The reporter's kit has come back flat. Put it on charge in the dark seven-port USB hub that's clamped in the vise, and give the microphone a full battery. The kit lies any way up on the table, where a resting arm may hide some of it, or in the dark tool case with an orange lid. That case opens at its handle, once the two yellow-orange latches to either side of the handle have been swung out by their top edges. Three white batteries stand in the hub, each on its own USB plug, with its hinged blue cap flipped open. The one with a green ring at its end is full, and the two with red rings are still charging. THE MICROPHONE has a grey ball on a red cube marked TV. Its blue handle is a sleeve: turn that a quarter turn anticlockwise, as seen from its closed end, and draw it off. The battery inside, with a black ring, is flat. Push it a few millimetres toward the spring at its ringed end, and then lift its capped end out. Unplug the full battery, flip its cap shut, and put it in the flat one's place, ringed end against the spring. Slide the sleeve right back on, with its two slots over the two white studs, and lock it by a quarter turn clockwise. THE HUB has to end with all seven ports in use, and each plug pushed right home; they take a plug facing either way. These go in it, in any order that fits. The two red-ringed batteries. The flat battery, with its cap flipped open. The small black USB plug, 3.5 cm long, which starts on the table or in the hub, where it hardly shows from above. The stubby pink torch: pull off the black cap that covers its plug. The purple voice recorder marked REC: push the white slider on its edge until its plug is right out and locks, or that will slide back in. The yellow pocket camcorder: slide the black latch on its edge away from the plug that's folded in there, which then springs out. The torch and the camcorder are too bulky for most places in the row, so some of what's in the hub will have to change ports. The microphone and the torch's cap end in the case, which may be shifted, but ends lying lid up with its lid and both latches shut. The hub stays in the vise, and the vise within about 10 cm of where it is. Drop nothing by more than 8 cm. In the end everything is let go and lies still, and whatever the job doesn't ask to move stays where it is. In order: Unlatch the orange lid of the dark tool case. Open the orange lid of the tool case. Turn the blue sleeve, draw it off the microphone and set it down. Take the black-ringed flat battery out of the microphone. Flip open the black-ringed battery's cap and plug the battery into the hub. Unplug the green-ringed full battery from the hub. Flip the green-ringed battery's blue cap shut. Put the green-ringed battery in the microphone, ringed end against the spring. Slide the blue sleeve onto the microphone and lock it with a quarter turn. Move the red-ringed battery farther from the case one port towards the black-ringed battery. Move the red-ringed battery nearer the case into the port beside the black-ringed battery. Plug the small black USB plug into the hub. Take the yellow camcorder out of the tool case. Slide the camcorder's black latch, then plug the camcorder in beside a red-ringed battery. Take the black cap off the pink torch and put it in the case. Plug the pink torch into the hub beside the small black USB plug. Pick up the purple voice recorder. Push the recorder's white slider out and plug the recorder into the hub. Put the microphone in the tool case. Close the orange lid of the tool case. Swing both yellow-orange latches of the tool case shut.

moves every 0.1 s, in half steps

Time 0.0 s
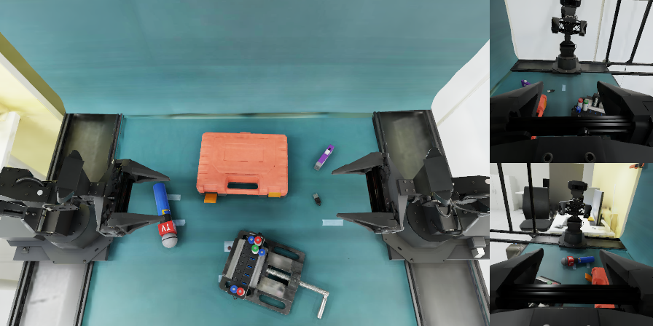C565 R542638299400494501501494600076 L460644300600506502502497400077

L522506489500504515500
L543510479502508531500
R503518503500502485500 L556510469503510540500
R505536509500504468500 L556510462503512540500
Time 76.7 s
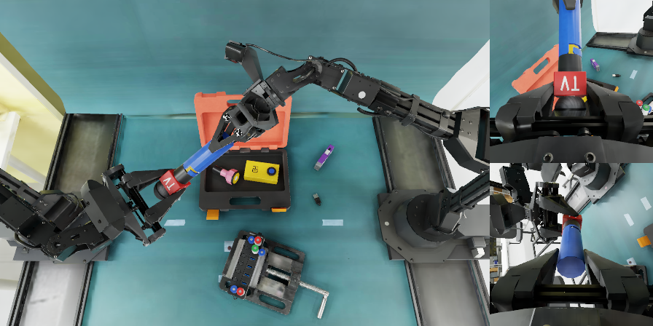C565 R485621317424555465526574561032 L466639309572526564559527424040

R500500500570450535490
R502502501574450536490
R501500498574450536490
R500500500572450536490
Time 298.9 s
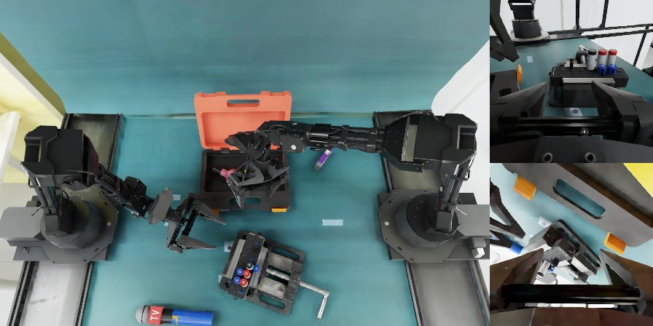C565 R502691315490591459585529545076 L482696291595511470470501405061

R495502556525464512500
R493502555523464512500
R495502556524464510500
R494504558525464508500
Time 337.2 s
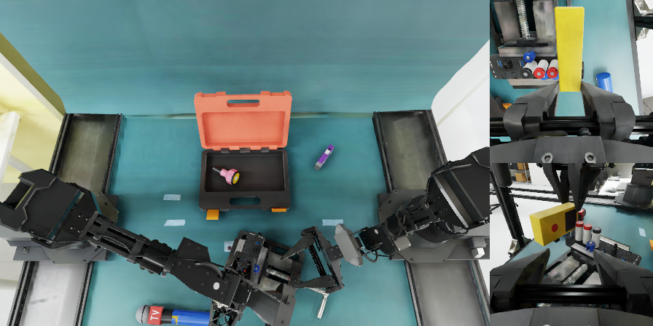C565 R523691269405510469469501595059 L492690258501600505464505407029

L499508502
L501508503
L501506503
L502508501
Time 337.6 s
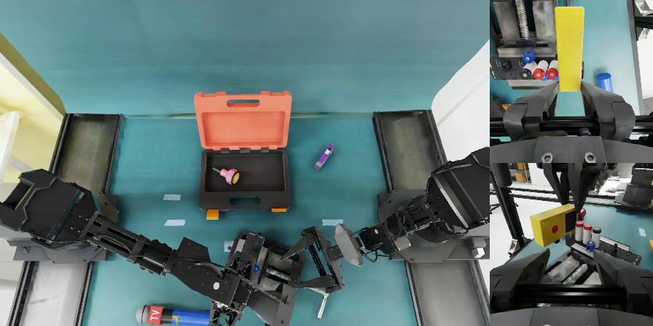C565 R523691269405510469469501595059 L492690258501600505464505407029

L501506503
L501506503
L499508502
L499506502
L499506502
L501504503
hold
L501504503
hold
L501504503
hold
L501504503
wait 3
L499512504
L499518504502498501490
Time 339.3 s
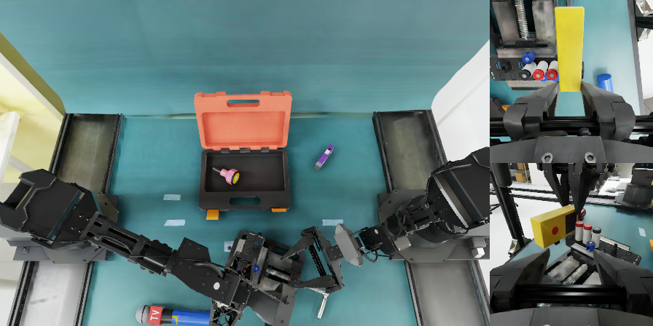C565 R523691269405510469469501595059 L492692258501600505464505407029

L496526505503498503490
L491530505502498505490
L489532506503498508490
L489536506503498508490
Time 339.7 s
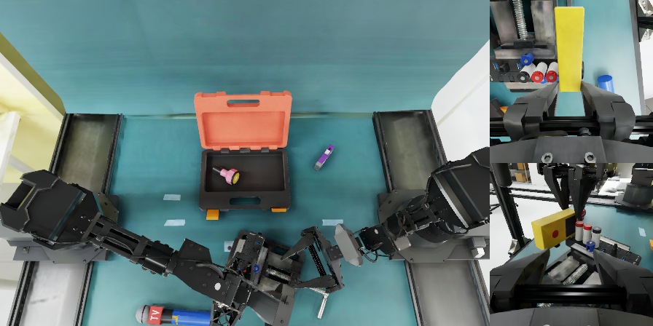C565 R523691269405510469469501595059 L492693258501600505464505407029

L489532506503500508490
L491532507503498508490
L494522504502498505490
L499510504502498501490
L499502502500498500490
L503498499499500497490
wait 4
L502498501501498498514
L502498501501498498512
L502500501500500500510
hold
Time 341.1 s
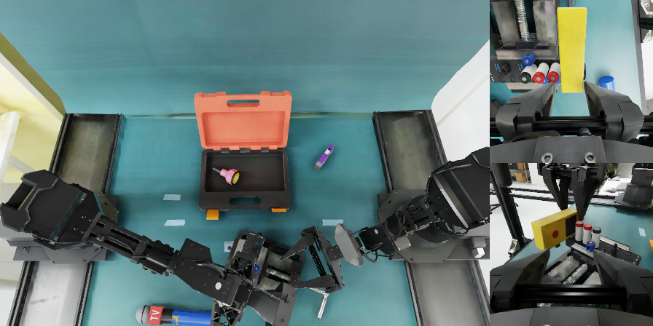C565 R523691269405510469469501595059 L492693258501600505465505407040

L497498497
L497496497
L497466497
L495436496
L506426522498500495500
L516426545497502490500
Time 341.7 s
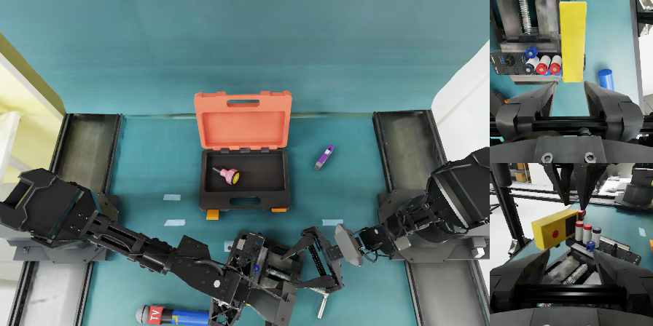C565 R523691269405510469469501595059 L491688260499600506464505407040

L519442549497502490500
L520458562497502490500
L517468570497504490500
L516474578497504490500
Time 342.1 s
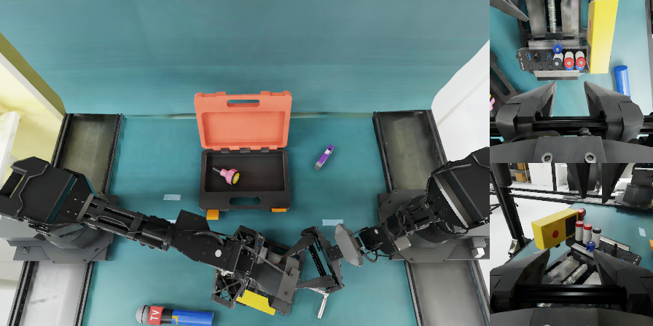C565 R523691269405510469469501595059 L494683271503600505463506407040

L509484584499502491500
L505488584501502492500
L502490581501504492500
L499494582501504492500
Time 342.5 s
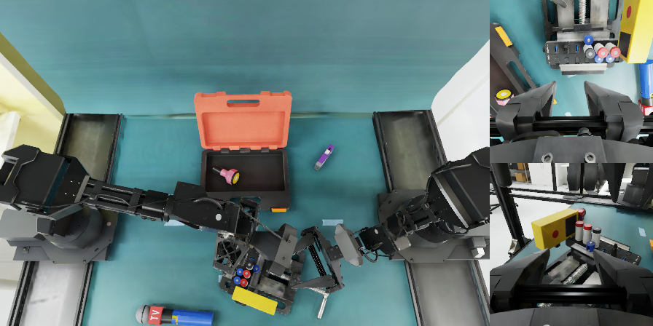C565 R523691269405510469469501595059 L495683286506600505461507408040

L496496585501504492500
L494498584501504492500
L490500582501504492500
L487506581501504492500
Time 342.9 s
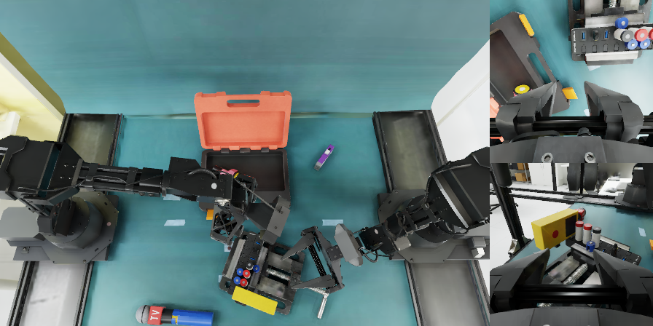C565 R523691269405510469469501595059 L493685301509599506459509409040

L484508578503502493500
L480510576503502493500
L478514575503504493500
L479516573503504493500
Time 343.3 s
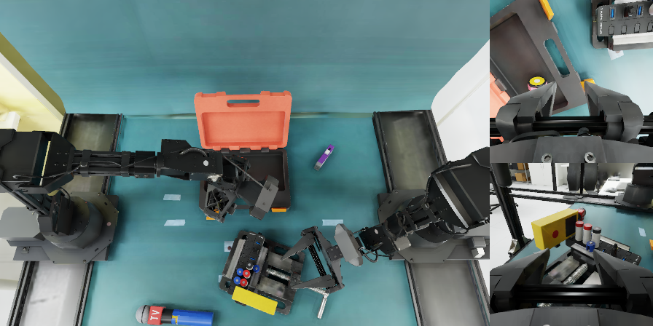C565 R523691269405510469469501595059 L490688314512599508457512410040

L475518574505502493500
L472520570505502493500
L470522568505504493500
L469526567505504493500
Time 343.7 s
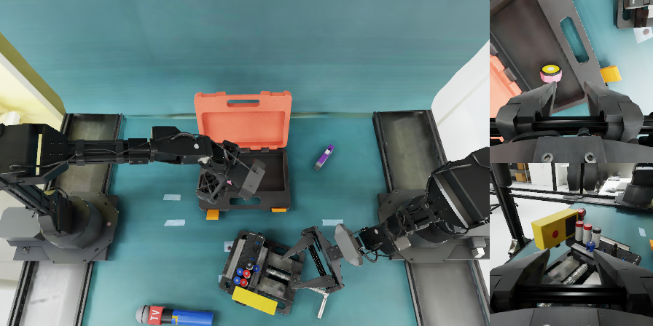C565 R523691269405510469469501595059 L485693327514598511456516412040

L465530566505502493500
L467528560504502495500
L477518540
L481516531503502497500
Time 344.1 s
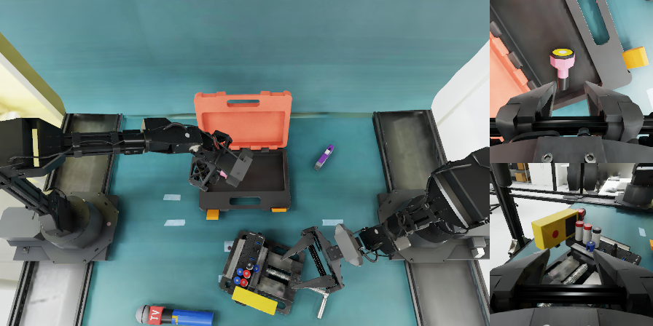C565 R523691269405510469469501595059 L479698336516598513455519413040

L483516526
L484516524503502497500
L486514524
L488510519
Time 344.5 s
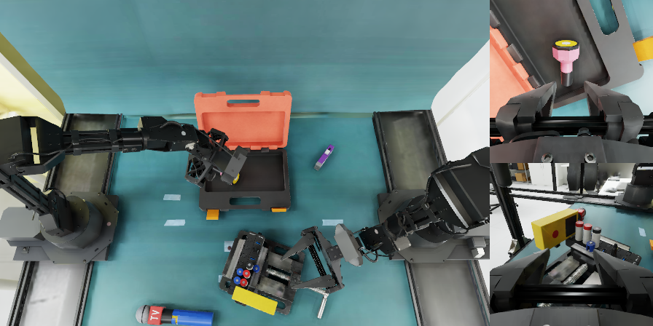C565 R523691269405510469469501595059 L477702340517598514455521413040

L490510515501500498500
L490510513
L493508512501502498500
L493510512
